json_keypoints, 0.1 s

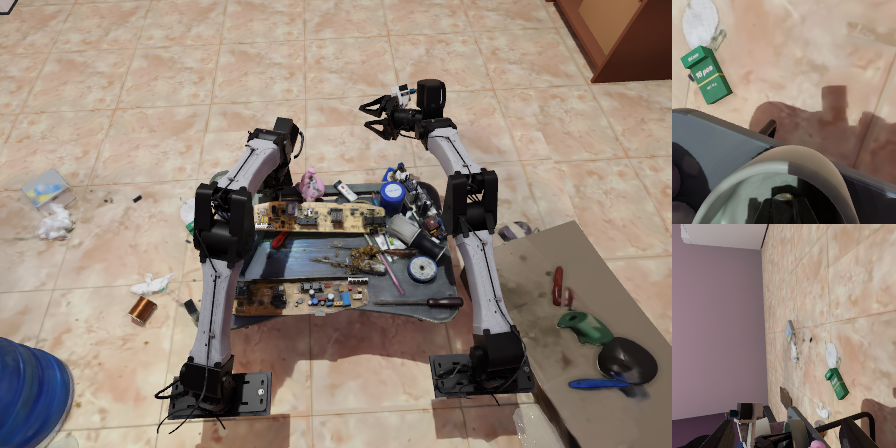R 665 -101 113, 45 86 -25, -5 -26 -96, 60. L 509 187 24, 22 32 -92, 24 -93 -26, 14. Camera -121 26 888, 50 -2 -86, -8 -100 -2
{"right": {"points": [610.8, -204.0, 143.8, 666.9, -90.9, 151.7, 662.8, -111.6, 75.0]}, "left": {"points": [482.2, 148.6, 134.9, 512.9, 170.7, 19.7, 504.5, 202.8, 28.8]}}

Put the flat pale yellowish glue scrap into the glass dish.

{"right": {"points": [610.8, -204.0, 143.8, 666.8, -90.9, 152.0, 662.8, -111.7, 74.7]}, "left": {"points": [483.0, 149.5, 142.4, 513.8, 173.9, 28.1, 506.7, 202.0, 36.1]}}
